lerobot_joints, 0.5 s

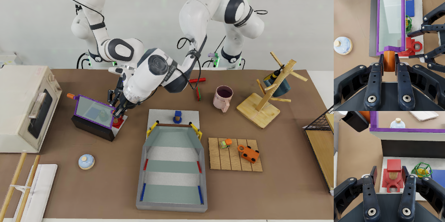R joints 74 -4 -43 -147 -100 136 138, 495 -226 72, 77 -28 -57, -35 -94 -1, 51. L joints -56 41 13 -68 -40 123 91, 554 -205 150, -6 -52 -85, -91 38 -17, 20. Camera 1060 -9 886, -58 1 -82, 1 100 1
{"right_j1.pos": 73.8, "right_j2.pos": -3.7, "right_j3.pos": -43.1, "right_j4.pos": -147.3, "right_j5.pos": -100.2, "right_j6.pos": 136.0, "right_j7.pos": 138.1, "right_grip.pos": 58, "left_j1.pos": -55.9, "left_j2.pos": 40.9, "left_j3.pos": 13.2, "left_j4.pos": -68.3, "left_j5.pos": -40.3, "left_j6.pos": 122.9, "left_j7.pos": 91.4, "left_grip.pos": 23}

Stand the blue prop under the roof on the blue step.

{"right_j1.pos": 78.9, "right_j2.pos": -14.1, "right_j3.pos": -35.1, "right_j4.pos": -151.5, "right_j5.pos": -88.5, "right_j6.pos": 124.5, "right_j7.pos": 131.8, "right_grip.pos": 57, "left_j1.pos": -55.9, "left_j2.pos": 40.9, "left_j3.pos": 13.2, "left_j4.pos": -68.3, "left_j5.pos": -40.3, "left_j6.pos": 122.9, "left_j7.pos": 91.4, "left_grip.pos": 0}
